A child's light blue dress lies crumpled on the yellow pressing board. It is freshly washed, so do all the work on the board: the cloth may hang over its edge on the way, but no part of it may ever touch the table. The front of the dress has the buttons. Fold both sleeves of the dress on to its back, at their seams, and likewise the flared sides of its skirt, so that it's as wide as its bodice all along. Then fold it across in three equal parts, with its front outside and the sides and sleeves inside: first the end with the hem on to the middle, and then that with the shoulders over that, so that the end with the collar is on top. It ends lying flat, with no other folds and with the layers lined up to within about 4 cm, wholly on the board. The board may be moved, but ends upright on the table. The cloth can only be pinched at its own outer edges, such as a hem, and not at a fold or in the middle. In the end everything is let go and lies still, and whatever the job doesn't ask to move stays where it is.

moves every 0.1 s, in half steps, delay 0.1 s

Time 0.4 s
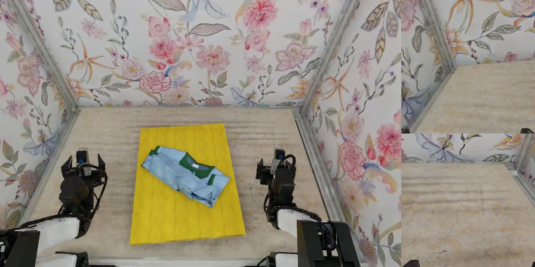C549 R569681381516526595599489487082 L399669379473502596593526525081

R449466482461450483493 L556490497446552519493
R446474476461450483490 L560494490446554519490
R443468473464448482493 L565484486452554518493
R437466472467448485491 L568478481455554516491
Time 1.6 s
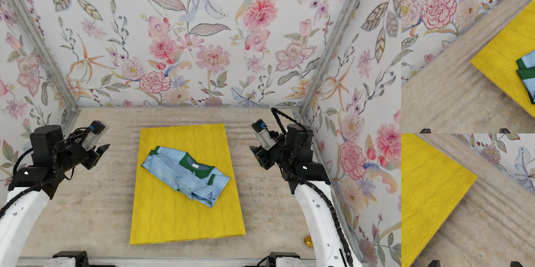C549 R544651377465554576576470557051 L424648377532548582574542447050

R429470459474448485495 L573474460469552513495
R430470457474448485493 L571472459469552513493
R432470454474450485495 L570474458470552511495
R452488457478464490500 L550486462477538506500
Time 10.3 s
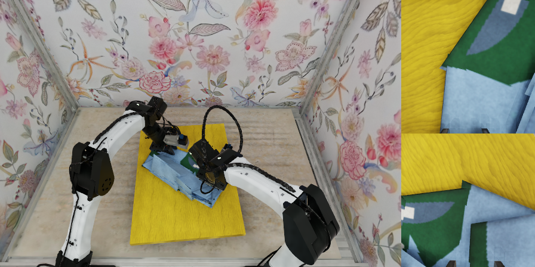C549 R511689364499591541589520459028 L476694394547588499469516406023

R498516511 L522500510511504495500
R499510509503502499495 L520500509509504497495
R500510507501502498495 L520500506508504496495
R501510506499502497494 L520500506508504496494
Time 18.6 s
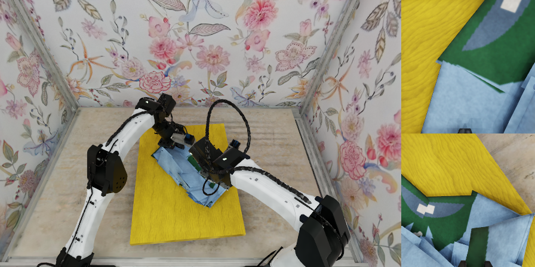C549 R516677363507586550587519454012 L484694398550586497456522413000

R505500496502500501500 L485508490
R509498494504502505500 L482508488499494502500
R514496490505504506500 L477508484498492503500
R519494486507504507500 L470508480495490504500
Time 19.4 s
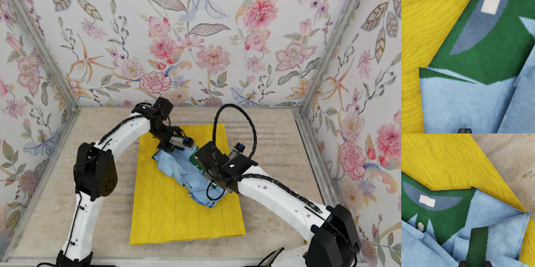C549 R519676360504584554585526454012 L484694396555583503461529413000

R531506483512510518500 L436508456487482513500
R534508482511512520500 L431508456485480514500
R530512484510510521500 L432508461485482514500
R523514487510508521500 L433508464485484514500
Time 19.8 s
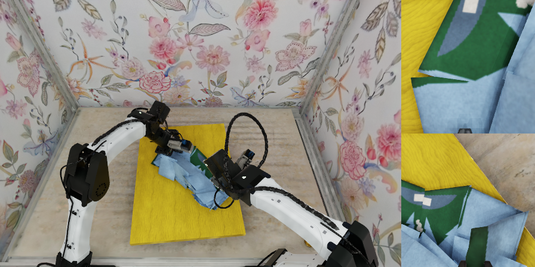C549 R524677357501581559581534452012 L482694393556582507466531411000

R518514488508506520500 L436506469485484514500
R509510494504504515500 L440506471485486514500
R506508495504504512500 L441506472484488516500
R506510495504504512500 L441506472484488516500
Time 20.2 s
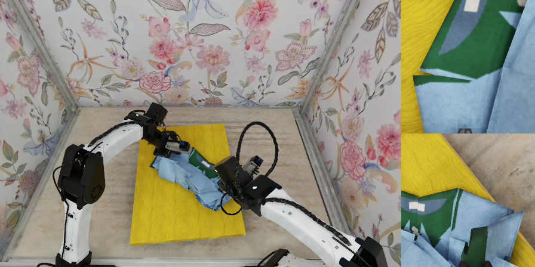C549 R527679355497579562576542451012 L481694392557582508468531410000

R511516491503504514500 L443506471484488516500
R514516490503504514500 L443506471484488516500
R511514491503504514500 L443506471484490516500
R506510492502502511500 L443506471484490516500
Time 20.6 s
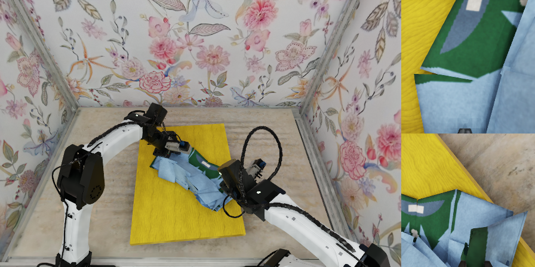C549 R528680354495577563573546450012 L481694392557582509469531410000

R503508495502500508500 L443506471484490516500
R502506497500500507500 L443506471484490516500
R502506497 L443506471484490516500
R502508497 L444506472484490516500
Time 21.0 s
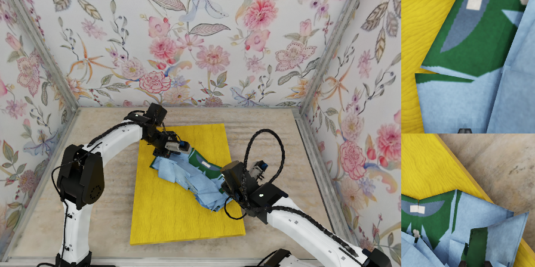C549 R529681354493576564572548450012 L480694392557582509469531410000

R503506495 L444506472484490516500
R503506495 L444506472484490516500
R501504496 L444506472484492516500
L444506472484492516500
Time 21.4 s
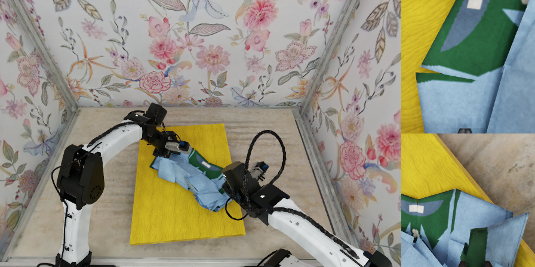C549 R529681354492576564571550450012 L480694392557582509469531410000

L444506472484492516500
L444506472484492516500
L444506472484492516500
L444506472484492516500
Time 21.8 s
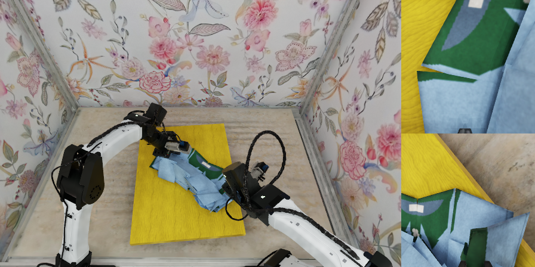C549 R529681354492576564571550450012 L480694392557582509470531410000

L500500500500500500500
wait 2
L490502500
L490502500
L490502500
L490502500
L490502500
R486488510495496489500 L492502502
R472476520490492479500 L492502502
R460468531487488469500 L492502502
R455464535486486467500 L490504500
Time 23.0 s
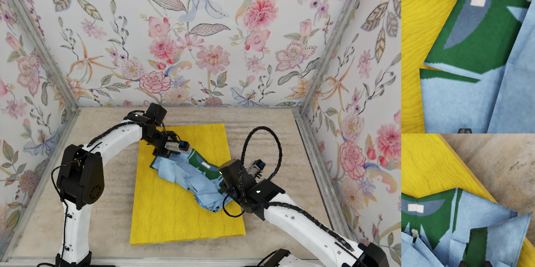C549 R526681356494579561574544449012 L480694392556582509470531410000

R461482529485486465500 L487504498
R465494527481484463500 L483504496
R470516523481484470500 L478504490
R472526520482482476500 L471506485
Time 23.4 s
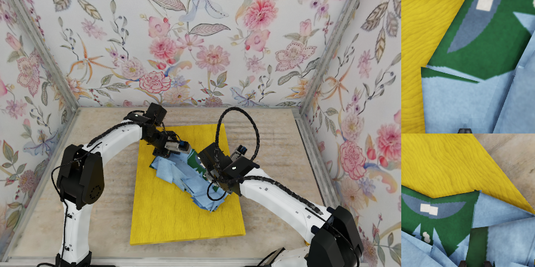C549 R517679362501585553582529451012 L480694392557582509470531410000

R478536514485484487500 L468504483
R475538515486484495500 L465504481
R477542513486486503500 L461502479494500505500
R474544516487488508500 L461502476493498507500
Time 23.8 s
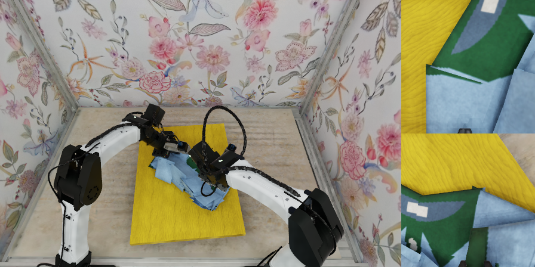C549 R514686364505589546587519455012 L480694392559580511470534411000

R482530512490492508514 L461502476493498507500
R487520505494492505514 L461502476492496509500
R490510500496494502508 L461502479492496509500
R494508498497494501500 L462502477490496510500
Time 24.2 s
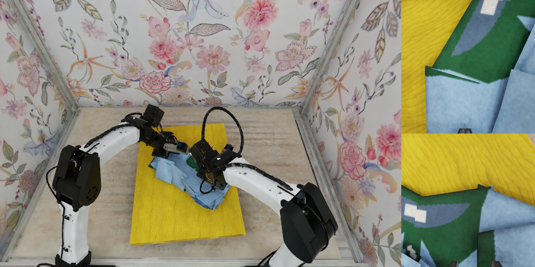C549 R512690366500590543588521456025 L480694392560579511470536412000

R496506499 L461502479490496510500
R497506498 L462502477490496510500
R502482501 L459474475490496510508
R505456506 L459446472490496510508
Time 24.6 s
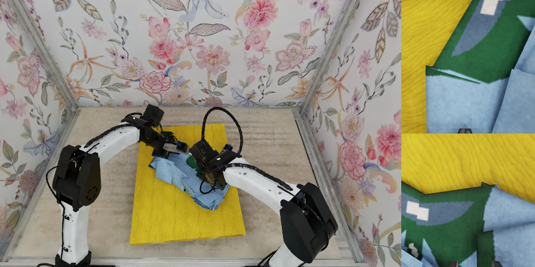C549 R511690366499591542588521458025 L480694392560579511470536412000

R509446511499490494500 L458432474490496510509
R511442512503482492500 L461424479493496507505
R515464503502468487500 L475424495499498502505
R518480495501456484500 L486426507505500496500
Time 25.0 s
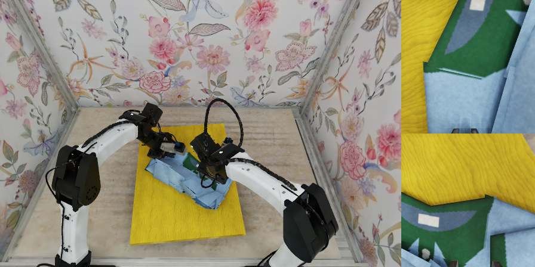C549 R512684368498590543590520462025 L475692389552585505470525408009

R517480497506450485500 L494436513506500495500
R517480497508446484500 L494446515506500495500
R513482499508444484500 L496450517506498495500
R511484502510442485500 L495446518509498494500
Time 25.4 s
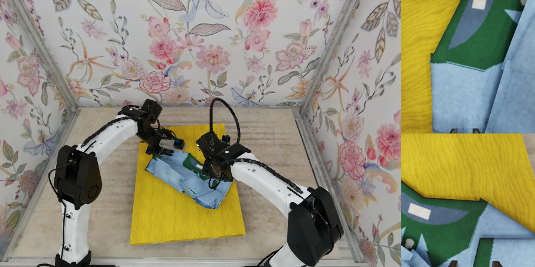C549 R515683368496590542598512484025 L474690389550587504470521407011

R509484504510442485500 L495442521509498494505
R508484503512440486500 L497440522510498492505
R507482504511440488500 L496442524508498491505
R507482504511440488500 L494446520507498493500
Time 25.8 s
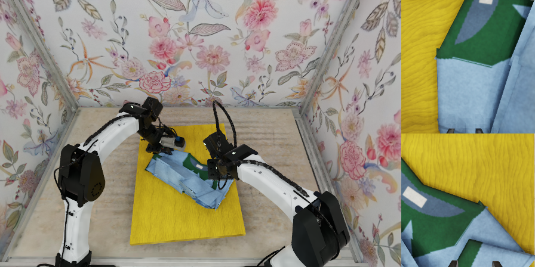C549 R517684368492590543599504511025 L473690391548588503470520407016

R505482503511440488500 L495444521507498493500
R503482502512440489500 L495444518507498493500
R503484502512440489500 L496444517507498493500
R505482503513440487500 L495444518507496493500
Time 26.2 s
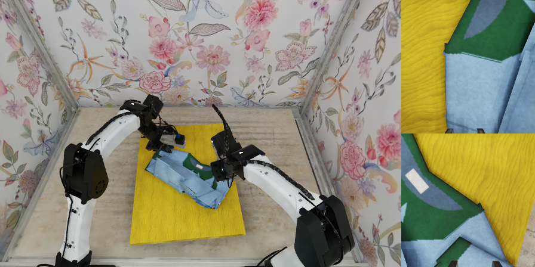C549 R519683369487590542593496538025 L473690393547588503470518406017

R503482502513440487500 L495444518507496493505
R503482502511440488500 L495444518507496493505
R499484502510456492500 L495444514507498493500
R496484499507472497500 L497446512508498491500
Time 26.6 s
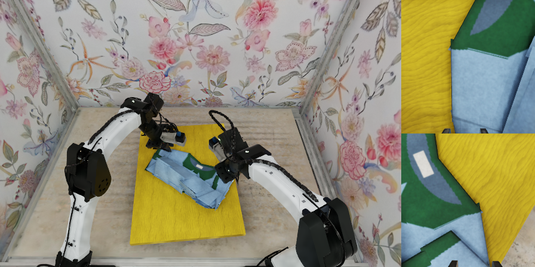C549 R521683370483590541579488560025 L472689395545589502471517406021

R492484497506484502500 L497448508508498491500
R492484497505490503500 L499448509510498490500
R492484497504494505500 L498446511510498490500
R494484498504496505500 L499446512511498488500
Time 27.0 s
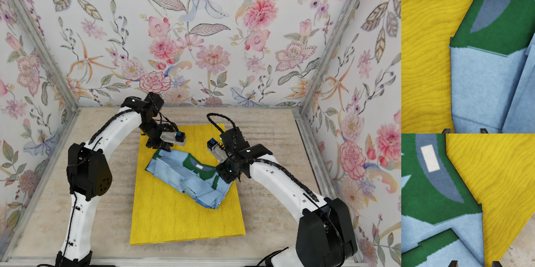C549 R520683369481590540573486567025 L472689395544590501471516406021

R496486499 L500450510510498490500
R497490501 L503460502507500490500
R497496501 L508462498507502490500
L509466497506502492500
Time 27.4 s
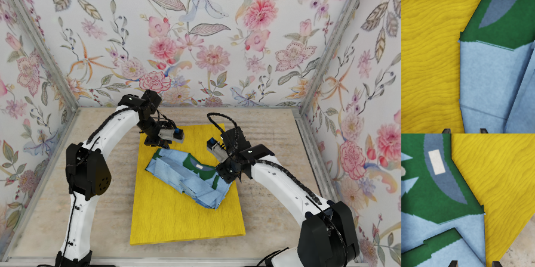C549 R520681369479589541572486568025 L471687396546589503472518406021

L507472497506502495500
L503482499
L503494499
hold
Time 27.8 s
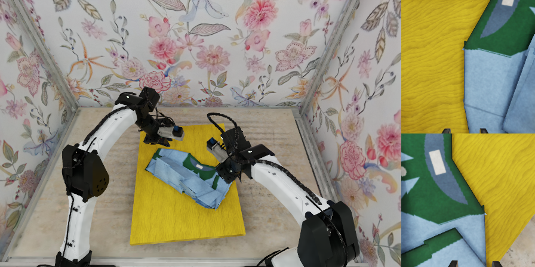C549 R520681369478589541572486568025 L472682396549587506473521406021

L500506500
L500506500
L500506500
L500508500
L500506500
L500506500
L500506500
L500506500
R503512507 L516520498
R505524513 L531534497
R506536516 L538546497
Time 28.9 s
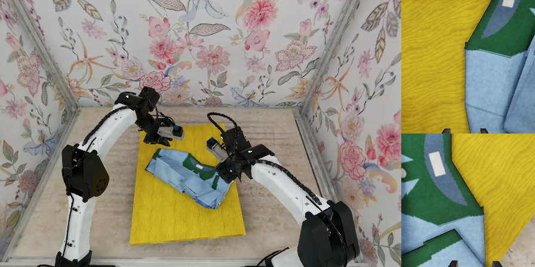C549 R520681370478588542572486568025 L472682396549587506472522406021

R508544513497498498500 L541550496
R505546511497496498500 L533548501
R502542508497494498500 L522548507
R500538507497494498500 L513552506498494503500
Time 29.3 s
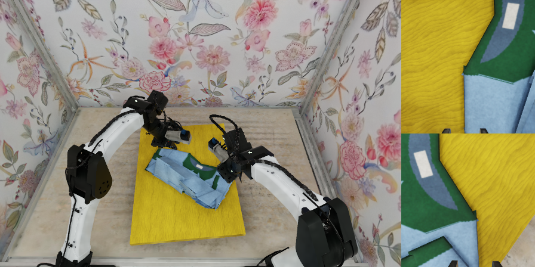C549 R521685372479588543573485567025 L479685394550586505471523407021

R499532504 L507552507498496503500
R501534503 L503552507497496505500
R501534498 L503546507498496503500
R499538497 L499548504497496505500
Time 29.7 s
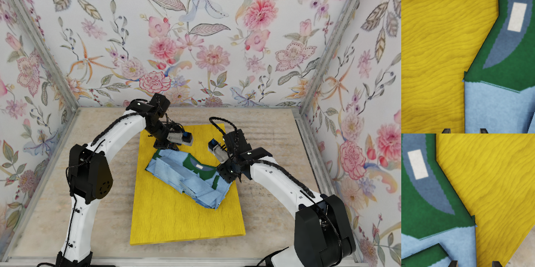C549 R521687373478588543572485568025 L481688395551586506471523407021

R501538496 L499554502494496505500
R501532496 L498544503497496505500
R499526497 L498540503497496505500
R499522497496498499495 L497538501497496505495
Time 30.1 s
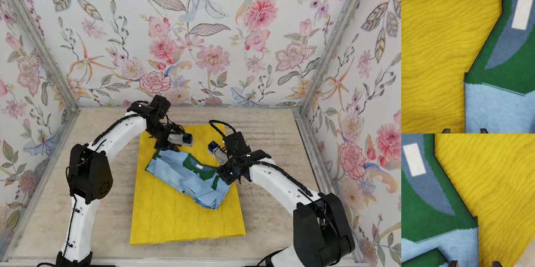C549 R521690373478588543572485568025 L481690395551586506472523407021

R501522496496498499495 L497534501497498505495
R502522494494498498494 L497532501497498505494
R502520494494498498494 L497530501497498505494
R502516497494498498494 L497528501497498505494
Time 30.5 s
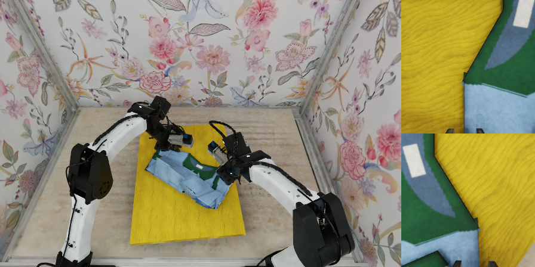C549 R521691373478588543572485568018 L481691395551586506472523407015

R503514495497498498494 L498524499497498505495
R502508497498500499495 L497516501498498503495
R499502497498500499495 L498506499499498502495
R499500497498500499495 L498506499499500502495
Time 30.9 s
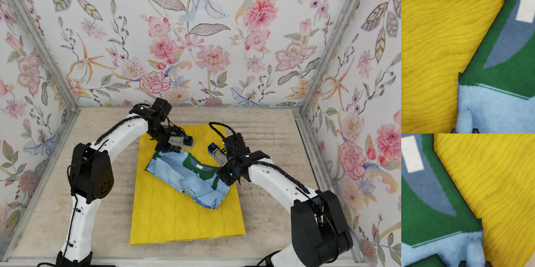C549 R521692373478588541571486569012 L481694395549587506472522406010

R501500498498500499495 L498506499499500502495
R501500498498500499507 L498506499499500502507
L498506499
L498506499
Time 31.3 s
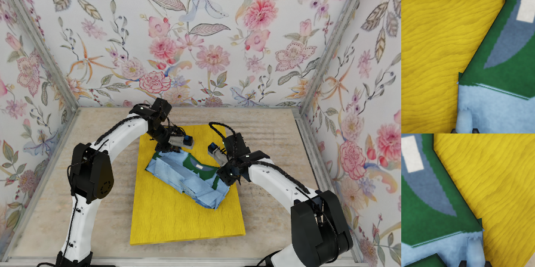C549 R521692373478588541571486569012 L481694395549587506473522406010

L498506499
L498506499
L498506499
L498506499
L498504499
L498504499
L498504499
L498504499
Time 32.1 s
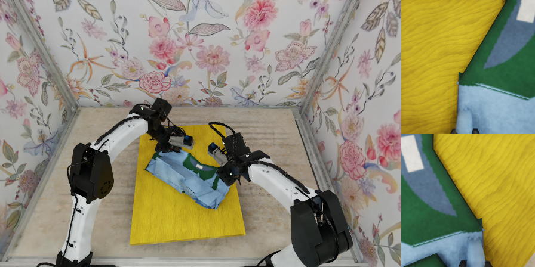C549 R521692373478589541571486569012 L481694395549587506473522406010

L498504499
L498504499
L498504499
R500478510513492502500 L493482500503496492500
R499454519526482501500 L484458502508492484500
R499430530538476501500 L477436501514488476500
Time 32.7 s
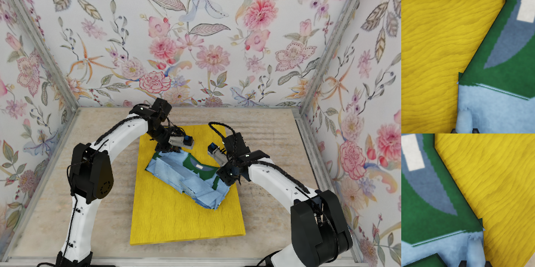C549 R521692373478589541570485570012 L481694395550586507473523407010

R496410538548472504500 L476412503517488468500
R490396551555470504500 L473384511522486467500
R485388558558468503500 L480356523533488462500
R486412546545476502500 L498358525534492465500
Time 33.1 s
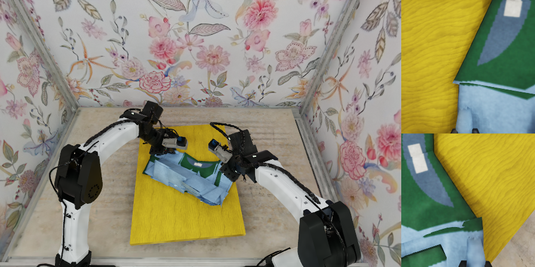C549 R522683376473581552561473574012 L475692394554583512481526405010

R483394556548478501500 L504334529542496463500
R483406546541484504500 L509358526536498469500
R482382558549482502500 L501346527541498468500
R481364567556480499500 L494326534549496468500
